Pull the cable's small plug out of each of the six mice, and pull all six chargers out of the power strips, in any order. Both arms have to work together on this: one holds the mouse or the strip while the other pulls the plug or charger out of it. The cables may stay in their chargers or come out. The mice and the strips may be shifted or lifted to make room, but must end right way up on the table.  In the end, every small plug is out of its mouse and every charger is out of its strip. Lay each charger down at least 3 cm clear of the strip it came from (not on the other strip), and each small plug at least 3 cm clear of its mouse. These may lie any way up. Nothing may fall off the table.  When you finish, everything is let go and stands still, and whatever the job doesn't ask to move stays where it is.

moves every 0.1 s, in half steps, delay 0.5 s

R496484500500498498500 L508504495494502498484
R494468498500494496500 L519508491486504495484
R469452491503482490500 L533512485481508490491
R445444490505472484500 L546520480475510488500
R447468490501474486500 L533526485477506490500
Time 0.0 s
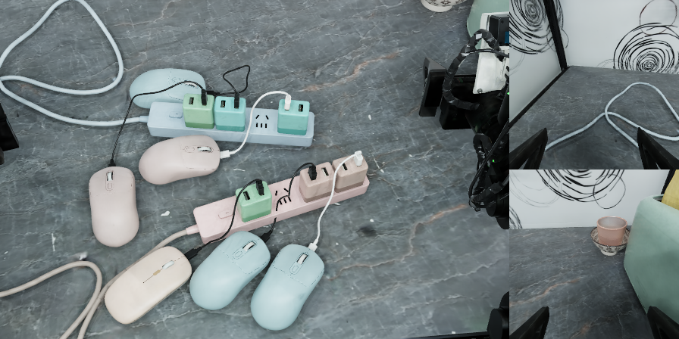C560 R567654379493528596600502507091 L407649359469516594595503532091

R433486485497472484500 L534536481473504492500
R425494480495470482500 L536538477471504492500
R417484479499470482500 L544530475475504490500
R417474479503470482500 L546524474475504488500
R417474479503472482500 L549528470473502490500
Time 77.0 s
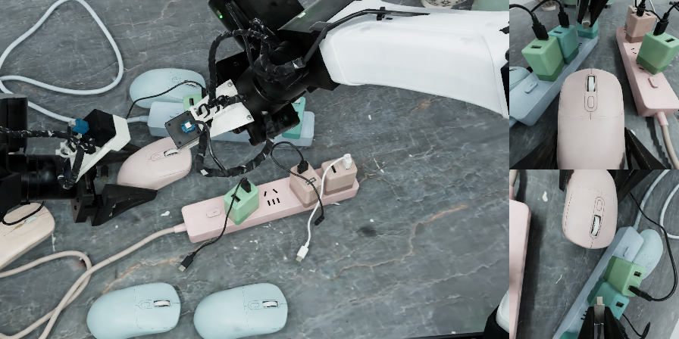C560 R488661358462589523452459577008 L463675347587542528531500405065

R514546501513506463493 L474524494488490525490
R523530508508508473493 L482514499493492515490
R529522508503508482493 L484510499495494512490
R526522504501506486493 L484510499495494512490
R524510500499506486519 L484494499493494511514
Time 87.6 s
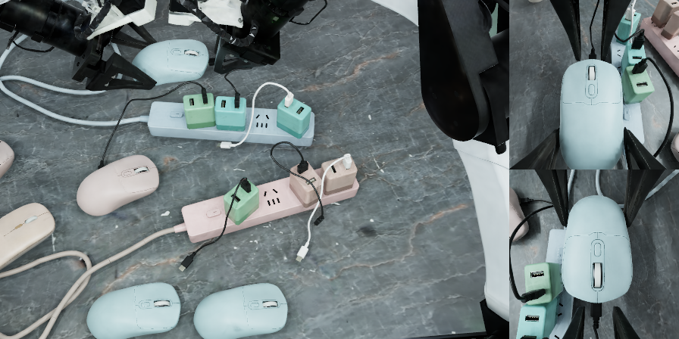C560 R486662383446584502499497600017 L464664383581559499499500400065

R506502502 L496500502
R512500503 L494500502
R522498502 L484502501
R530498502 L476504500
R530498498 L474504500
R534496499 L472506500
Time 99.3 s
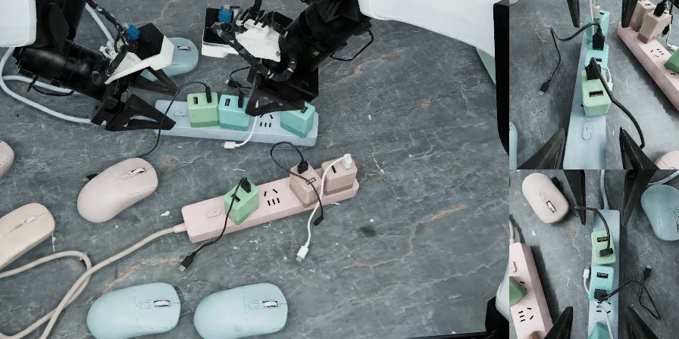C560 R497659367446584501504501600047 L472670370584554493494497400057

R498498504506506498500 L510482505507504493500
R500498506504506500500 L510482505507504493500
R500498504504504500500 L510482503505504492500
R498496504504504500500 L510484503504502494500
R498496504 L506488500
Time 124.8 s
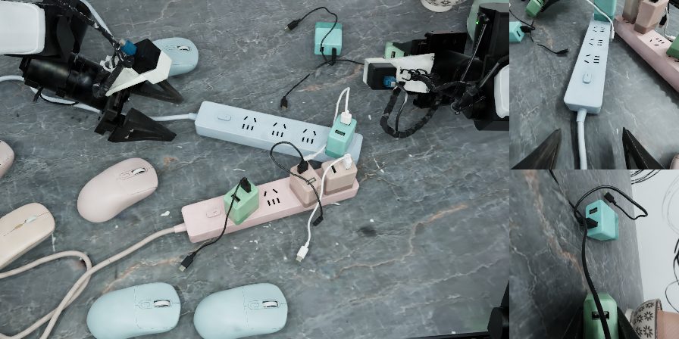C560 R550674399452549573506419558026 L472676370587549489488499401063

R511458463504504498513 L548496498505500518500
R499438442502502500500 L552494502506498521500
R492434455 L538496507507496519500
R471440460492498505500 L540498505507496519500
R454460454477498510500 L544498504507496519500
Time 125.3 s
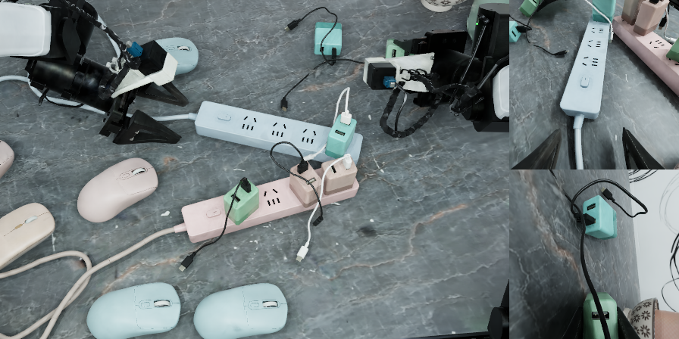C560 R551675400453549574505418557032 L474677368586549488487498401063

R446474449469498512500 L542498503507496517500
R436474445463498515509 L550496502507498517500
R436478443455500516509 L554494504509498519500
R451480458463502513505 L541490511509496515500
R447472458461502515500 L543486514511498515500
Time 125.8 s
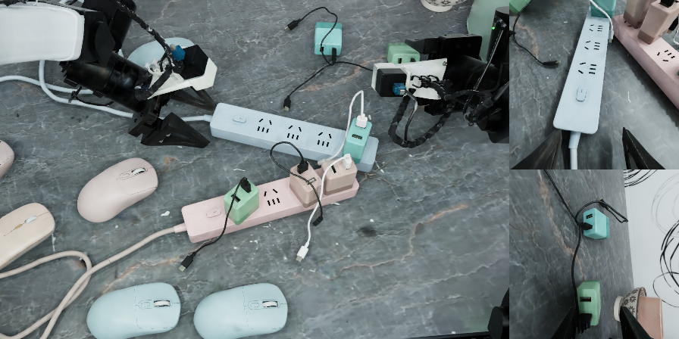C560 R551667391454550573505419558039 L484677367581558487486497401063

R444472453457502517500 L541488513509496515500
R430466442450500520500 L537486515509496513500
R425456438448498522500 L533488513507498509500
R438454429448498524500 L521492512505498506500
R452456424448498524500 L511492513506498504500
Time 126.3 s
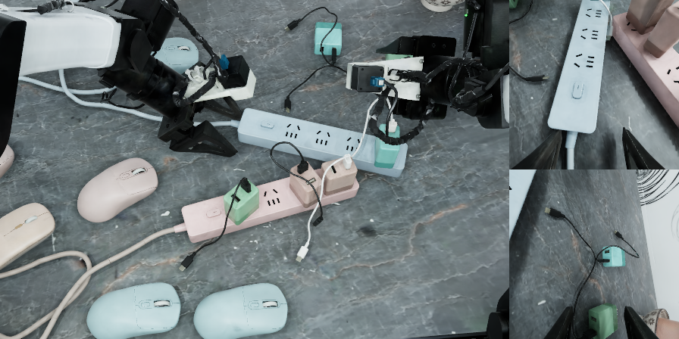C560 R540664381448561560507433574047 L493678364574566486486495401063

R465462433458500521500 L505496512
R460468445460498523500 L505496512506500500494
R453474456462496523500 L505496512506500500494
R451474466466496525500 L505496512
R460480475474496520500 L505496510
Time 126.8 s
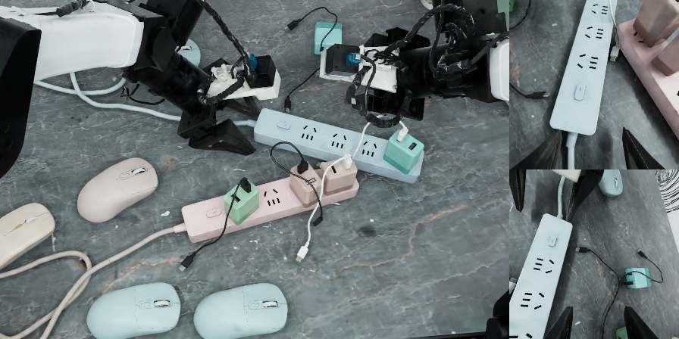C560 R529660373441570541511457590047 L498677364570571488487497401063

R466490475476496518500 L503498508
R467490481479496516500 L504500504
R467492485481496516500
R465490487481496516500
R467490487483496515500
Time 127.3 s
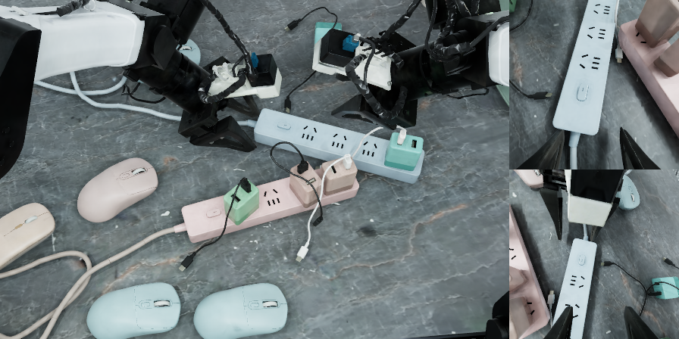C560 R524657366435571526514478597047 L499677365570571489487498401057

R467488487483496515500
R471486490487496513500
R477484490489496511500
R481482490493498509500
R483482493495498508500
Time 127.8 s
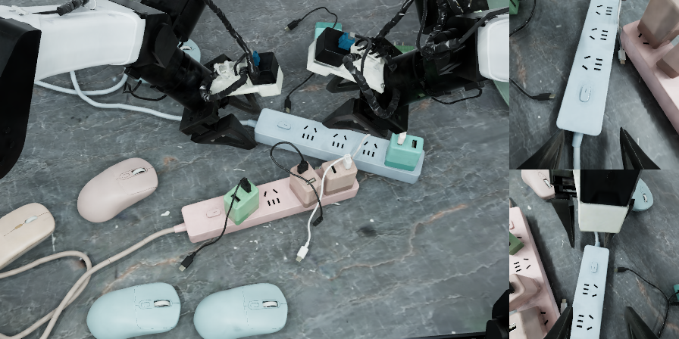C560 R522660364431570517514490598047 L499676366569571490487499401057

R483482493495498508500
R483482493495496508500
R484482495497498508500
R490486497
R496492498
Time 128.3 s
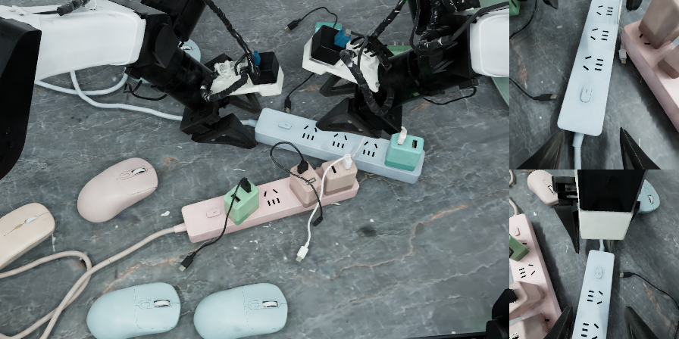C560 R520660363429569514514495599047 L499676366569571490487499401057

R498494498
R500496500
R500496500
hold
hold
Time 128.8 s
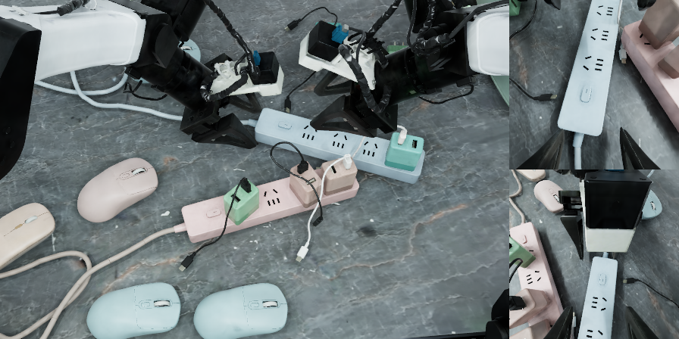C560 R518659362427567511513498599047 L499676366569571490487499401057

hold
hold
hold
hold
hold
R502484500 L502486500
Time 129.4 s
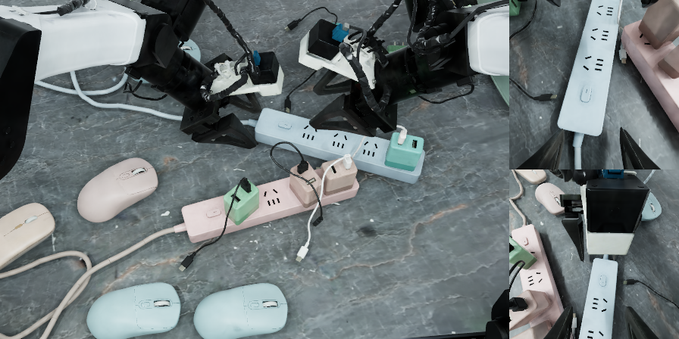C560 R518658362426566512514498599047 L499676366569571490487499401057

R502466500 L502470500
R519446510500496500500 L524462500498512498500
R536428521500492500500 L540462499494522498500
R535446517500492500500 L531474494494520498500
R545454512496490502500 L522502478490524495500
R548462502490486501500 L513522465489528493500
R534472501490488503500 L508520477491522493500
R524488496490492501500 L502512480492514495500
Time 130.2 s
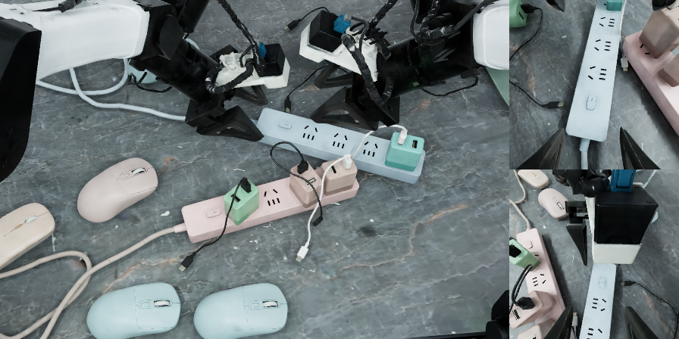C560 R518653363426566512513496599047 L502672368570570490484502401057

R508510481488492501500 L491514481494508498500
R503514484488494501500 L491522489496504500500
R502512494492496501500 L491534491
R504510498492498501500 L489548489494502502500
R504506500 L489540489
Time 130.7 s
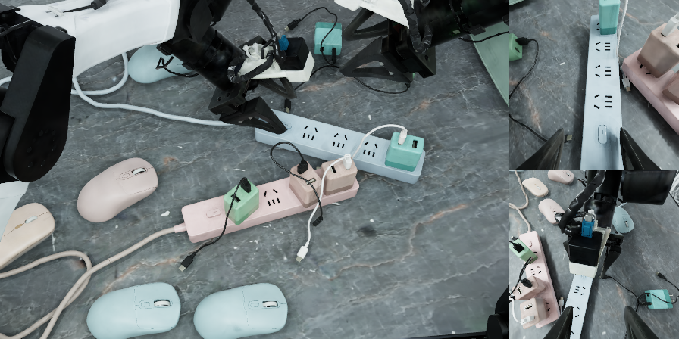C560 R526640369425564513510492599047 L510672368572566480471503404057

L487530489
L489516491
L489510491
L489510491
L487510489
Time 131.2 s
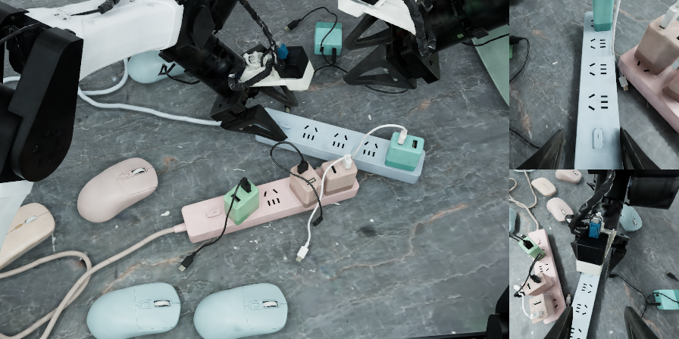C560 R526642367424565507507497600047 L510675367573565478469503405057

L489508491496500502460
L491506493498500502460
L494500500500500502460
L496500498500500500460
L496500498500500500460
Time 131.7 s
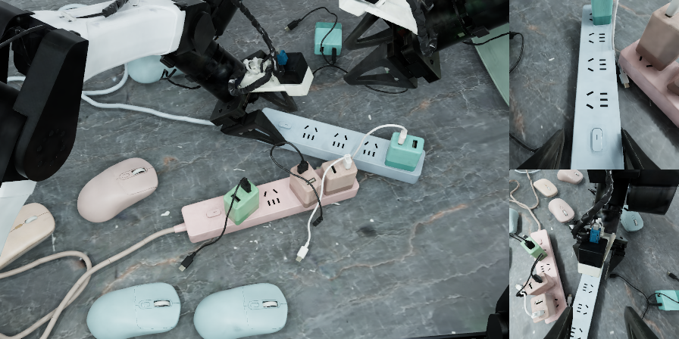C560 R526642367424564506506498600047 L510677367573565478468502405057

L490500501500498500490
L482500503500496502490
L465500507500490502490
L447500512500486504490
L428500518498480504490
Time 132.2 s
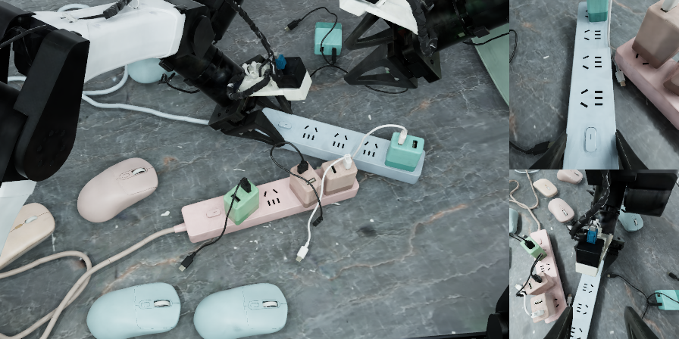C560 R526642367424564506506498600047 L510678366572565476468501405044

L420500528500476506490
L417500533504474506490
L417500539505472508490
L423500538505474508490
L427498538505474508490
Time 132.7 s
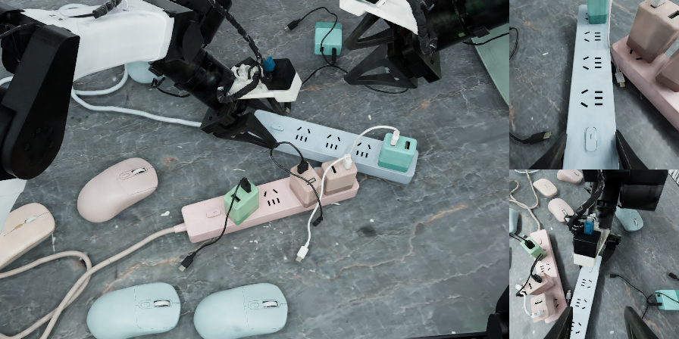C560 R526642367424564506506498600047 L506678365575563478470501404044

L439498535505478510490
L451498532505482510490
L468498527505486510490
L476498522505488510490
L480498520505490510490
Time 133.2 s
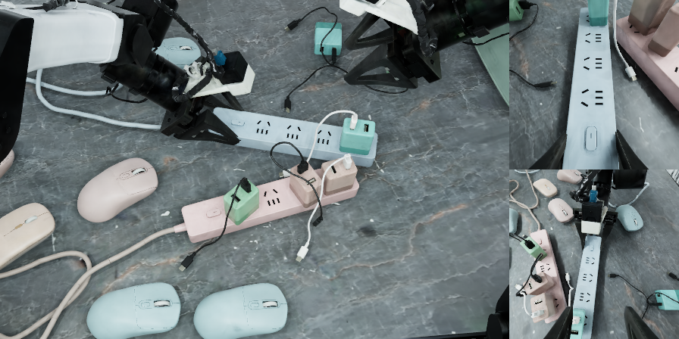C560 R526642367424564506506498600047 L492678367578561486482500402044

L480498520505490512490
L480498520505490512514
L480498520503490512513
L482496521505490510512
L493488513504494504500
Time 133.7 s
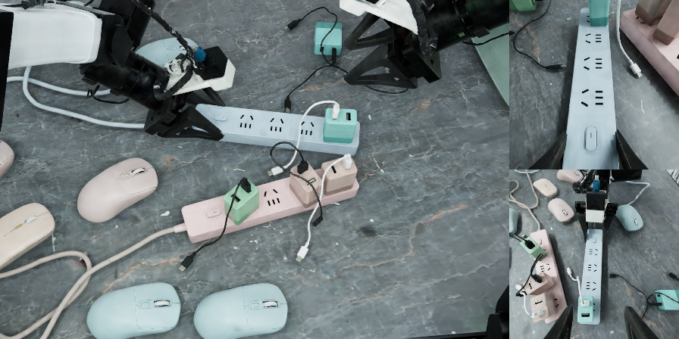C560 R526642367424564506506498600047 L488678369579561490487500401044

L506482504
L510484501
R500512500 L510472499
R500522500 L510462499
R502540498 L520440496504500496500
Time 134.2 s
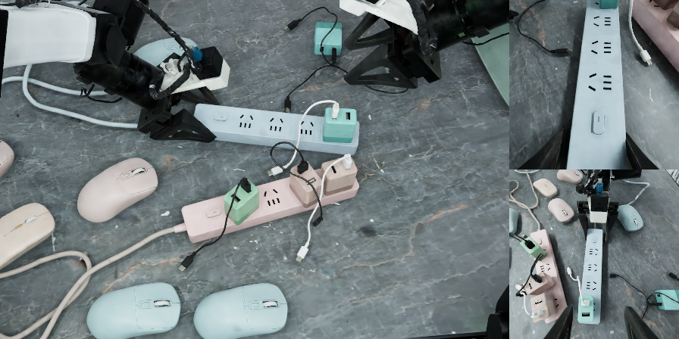C560 R526642367424564506506498600047 L484680371575566494492500400056

R504554496 L535424493510498499500
R502558494 L557424489514498501500
R502554498 L574438482514496505500
R500542498 L568466483510494505500
R498536498 L567498493502494506500
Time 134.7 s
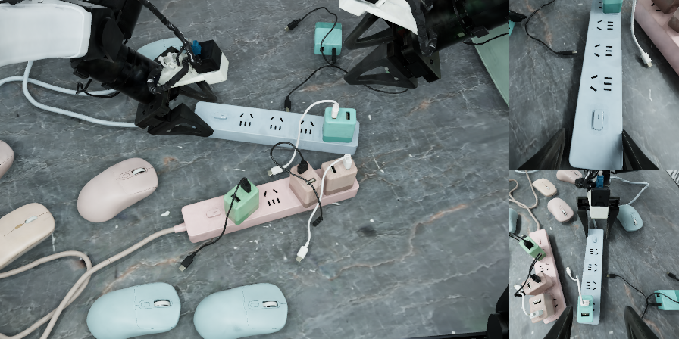C560 R526643367424564507507497600047 L484677372575566496493501400056

R498532498 L562516505496496506500
R498530496 L561520513496498504500
R498528496 L557526517494500502500
R498522494 L540538507492500503500
R499520492 L530546502490500505500
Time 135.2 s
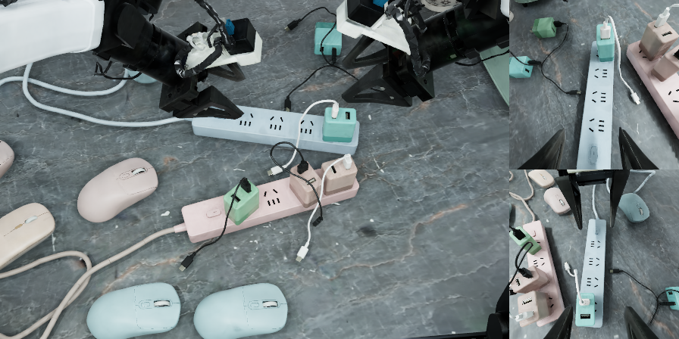C560 R527651367424565506507499600047 L495662369574568502494509401056

R499518490 L524548502488502505500
R499518490 L524546502488504503500
R499518490 L524546498488504503500
R499518490 L523544494488504503500
R499518488 L525542492488506503500
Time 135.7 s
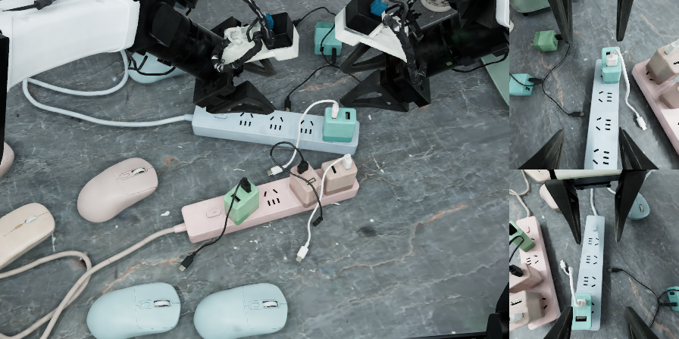C560 R526654368424564507507497600047 L504661370573568502495509401056

R499518488 L525542494490506503500
R499518488 L523540494490506501500
R499516490 L517538491490504501500
R497516490 L513534493492504501500
R499514490 L513530493492504501500
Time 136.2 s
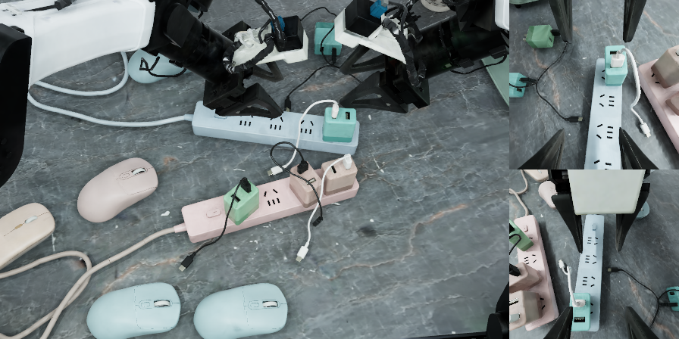C560 R526655368424564507507497600047 L507665371572570500495505400056

R499514488 L512530495494504500500
R499512490 L512530495494504500500
R498506494 L509528493494504500500
L508516497
L506500498
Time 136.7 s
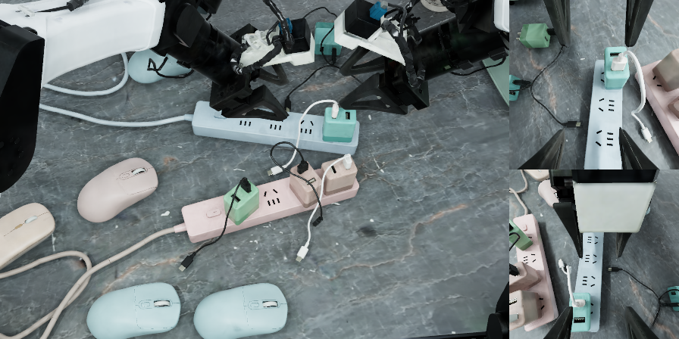C560 R526656368424564507507497600047 L509666371571570498494503400056

L506490502
L504492502
L502494502
hold
hold
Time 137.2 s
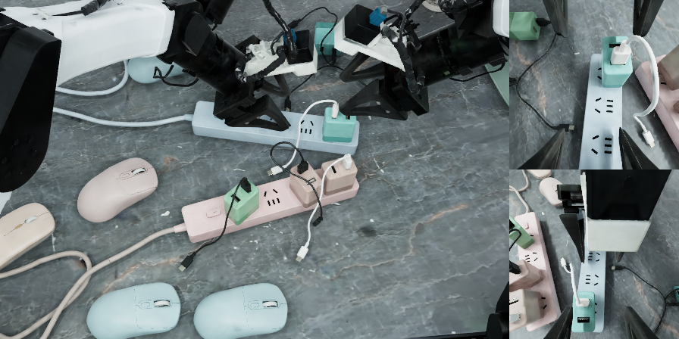C560 R527657367424564507507498600047 L509671370570571495493500400056

hold
R506508480500508500500 L507504487500510500500
R511514463498518500500 L514506471500518500500
R511506467500516500500 L514506473500516500500
R506486496508512499500 L508510477498512502500
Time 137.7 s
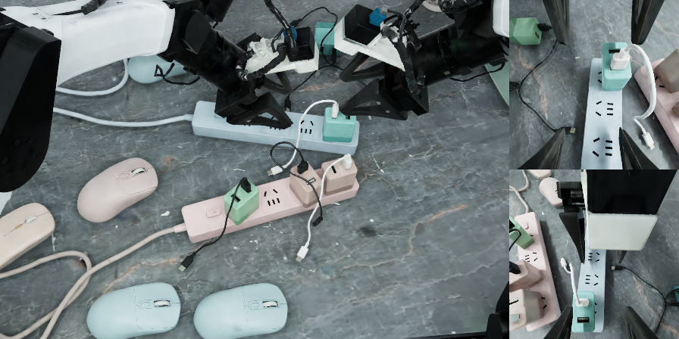C560 R527657367424564507507498600047 L510670370571570494492500400056

R502478520512506499500 L499514486496506504500
R503488516508504499500 L493512493496502504500
R495510512506502496500 L492532495
R487532511506502496500 L494550496
R485546509504502496500 L494562496
R481552507 L492564495
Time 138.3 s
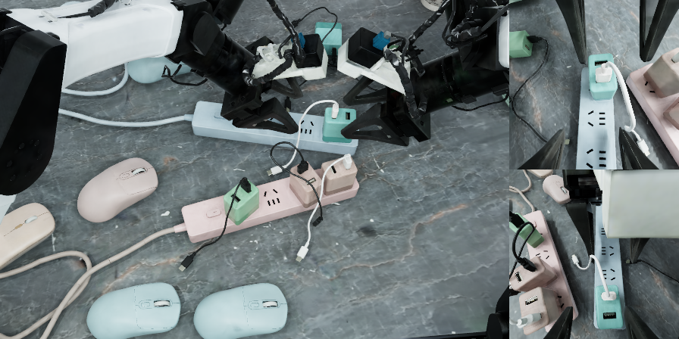C560 R527660361424564509513502599047 L513669367572569491485502401056

R487534509 L492546495
R493516511506500498500 L494528498
R497504512506500498500 L496514500
R498504506 L494514498
R498506504 L494514496
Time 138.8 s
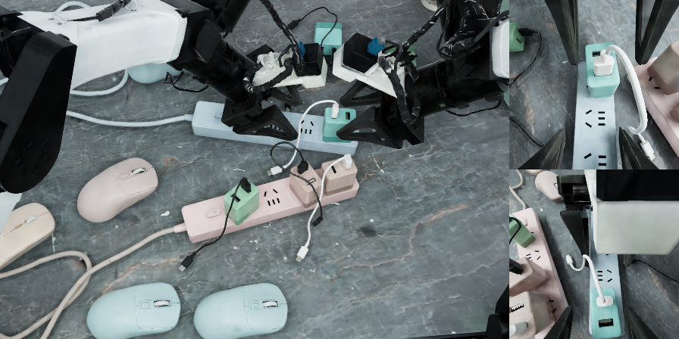C560 R526664361424564511514501599047 L513674367571570489485501401056

R498506502 L492514495
R498506500500500498460 L494512496498500502460
R498504500500500498460 L496510498498500502460
R500504500500500500473 L498506498500500500460
R500502498500500500475 L498506498500500500460
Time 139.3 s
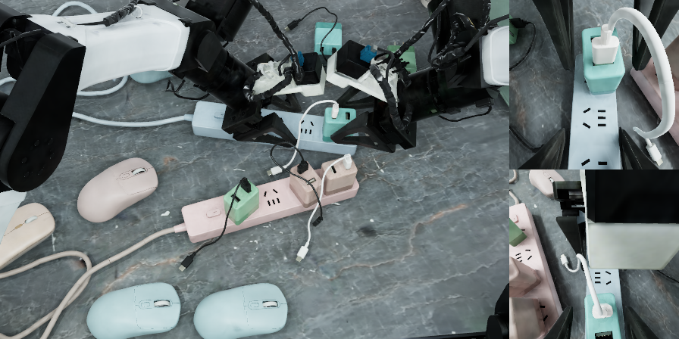C560 R525667363424564512515499599047 L513677367571570489484501401056

R500502498500500500475 L498506498500500500460
R500502498500500500475 L498506498
R500502500 L487528493495498510490
R498500500 L473550488493498517490
L475550486493498517490
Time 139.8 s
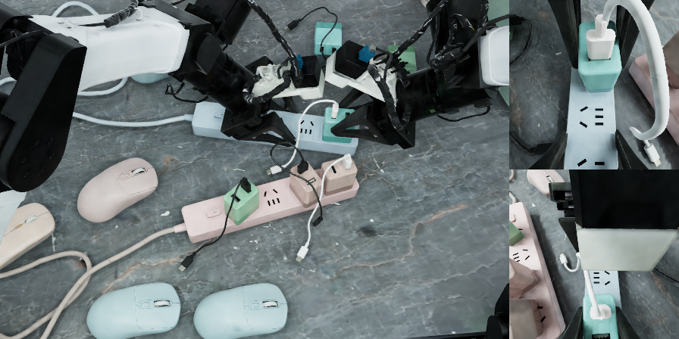C560 R525667363425564512515499599026 L512678366571570489484500401044

R496484504500498504490 L473552486492498519490
R494466505500496506490 L473554486492498519490
R494468505500496506490 L473554486492498519490
R491466507502496506490 L475552486494498520490
R491464507504498506490 L475554488494496520490
R493464509493498507490 L473552488494496520490
R493464511485498509490 L473554490492496519490
R493464511493498509490 L471554488492496519490
R492464505505498508490 L473554486492496519490
R492464503519498508490 L473554488494496520490
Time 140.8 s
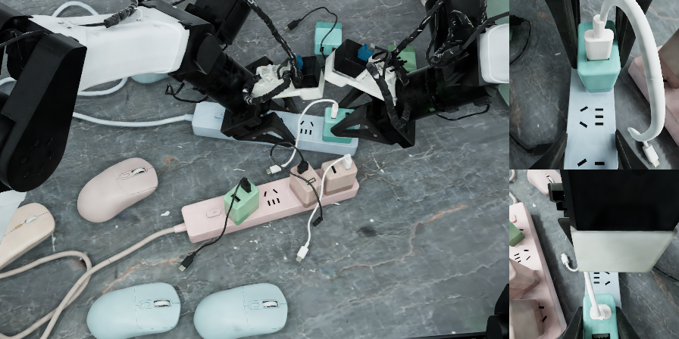C560 R525667363425565511515500599026 L512678366571570489484500401044

R492462503532498505490 L475552488495498518490
R492456505524498504490 L477546488495498516490
R491452509514498503490 L481542490495496514490
R491450513510498505490 L482536495493494513490
R493448511508498505490 L484532495495494512490
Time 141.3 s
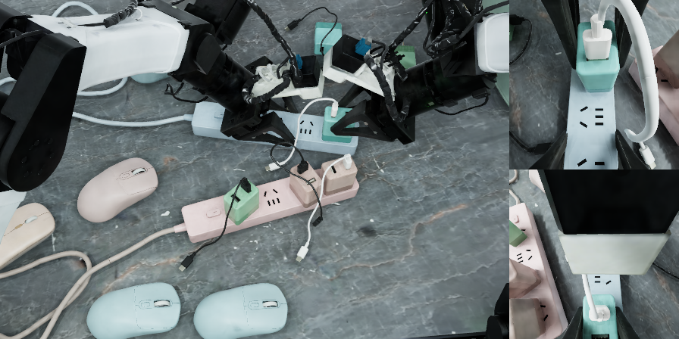C560 R525667363426566508514503599026 L512678366571570489484500401044

R493448511506498504490 L486526495495496510490
R495446512504498504490 L490522497495496510490
R495446512504498504490 L490518499495496508490
R495448512504498506490 L492514501497496508490
R493450511505498506490 L492516503497494508490
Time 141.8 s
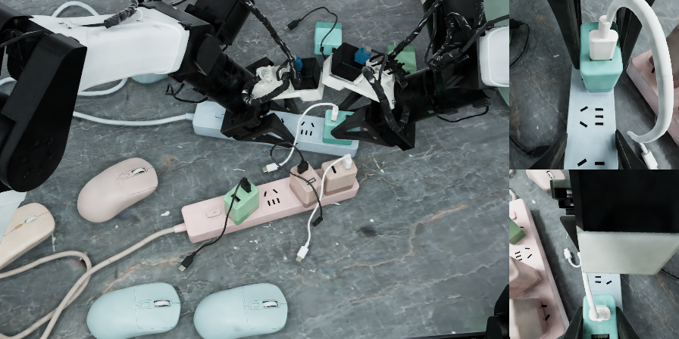C560 R525667362427567512515499599026 L513678366571569488482502402044

R493450513507498507490 L492516503499494510490
R493452513509498507490 L490518505499494510490
R493452513509498509490 L490518505499494510490
R493454513509498509490 L488518505499494510490
R491458513511498509490 L488520505499494512490
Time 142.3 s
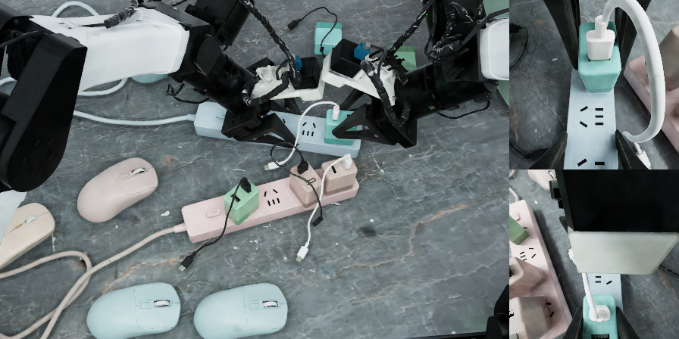C560 R525666361428569510515502599026 L513677365573568487481501402044

R491462515511498511490 L485522507501492514490
R489466513509496511490 L485524507501494514490
R489470513509496513490 L483524507501494514490
R487472511509496511490 L481526507501494516490
R496500502 L490512499499498508490
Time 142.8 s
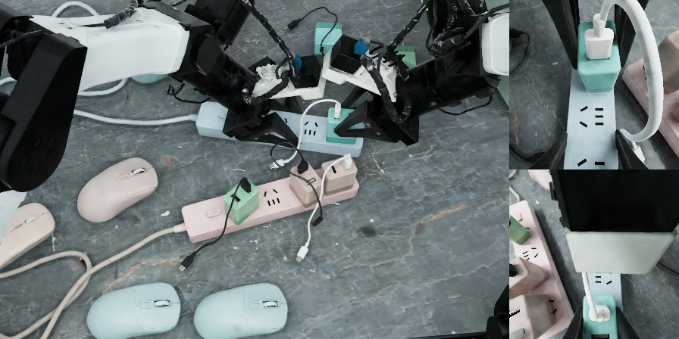C560 R526665361429570509516503599026 L514676365574566486481501402044

R507540491491502493490 L492512497498498506490
R509542491491502493490 L492512497498498506490
R509542491491502493490 L492512497498498506490
R509540489491502491490 L492510497498498506490
R509532489491502491490 L492512497498498506490
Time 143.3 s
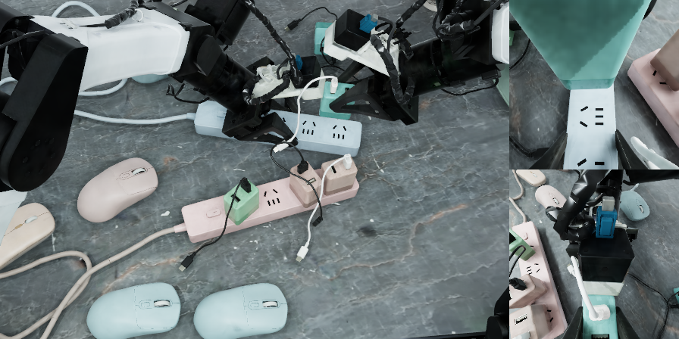C560 R523655364424563513514495599026 L513678366572568488483501401044

R511520493495502492490 L492510497498498506490
R508514497497502492490 L492510497498498506490
R508512497497502492490 L492510497498498506490
R506510496496502494490 L492510497498498506490
R504508496496502496490 L494510498498498506490
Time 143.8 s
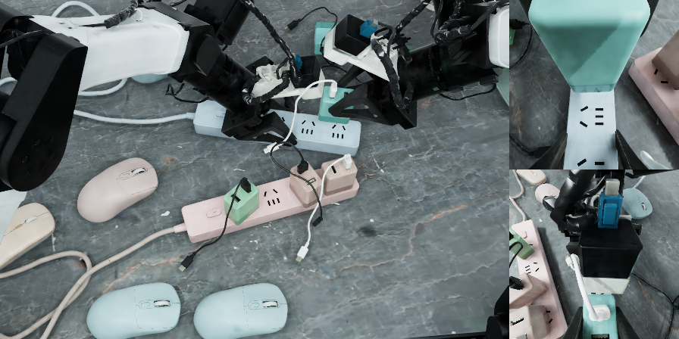C560 R523658364423563512513497599026 L513678366572568489483501401044

R502504496 L494510498498498506490
L492510497498498506490
L492510497500498506490
L492510497500498506490
L492510497498498506490
